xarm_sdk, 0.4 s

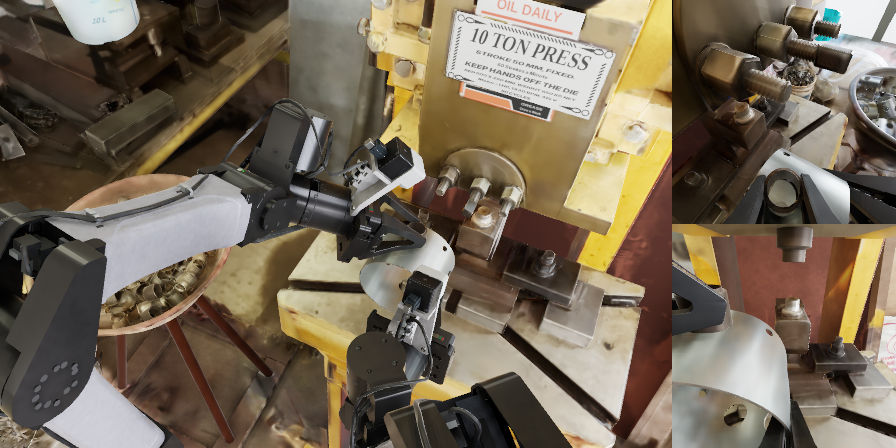R 330 -27 148, 100 -6 -7, -6 -100 2, 4. L 364 24 215, 43 -82 -39, -88 -47 2, 26. Camera -87 -100 757, 59 30 -76, 45 -89 0
right.set_servo_cartesian([330.0, -27.3, 147.5, 166.7, -85.7, 10.1])
right.set_gripper_position(33)
left.set_servo_cartesian([364.2, 23.9, 215.2, 176.8, -67.0, -59.0])
left.set_gripper_position(242)

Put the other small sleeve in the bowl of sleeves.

right.set_servo_cartesian([329.9, -27.3, 147.5, 167.3, -85.8, 9.4])
right.set_gripper_position(0)
left.set_servo_cartesian([356.9, 30.1, 237.5, 176.8, -67.3, -59.6])
left.set_gripper_position(137)
